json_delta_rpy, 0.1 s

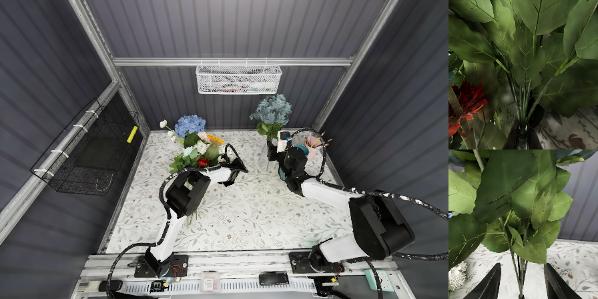R 456 -185 217, 98 13 -12, 14 -99 1, 50. L 415 137 19, 55 59 -60, -9 -67 -74, 8. Camera -51 59 790, 63 -1 -78, -2 -100 0

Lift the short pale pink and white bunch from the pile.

{"right": {"grip": 0.54}, "left": {"position": {"x": -0.5, "y": -9.9, "z": 3.5}, "rotation": {"roll": -0.1, "pitch": -0.2, "yaw": -0.1}, "grip": 0.00}}
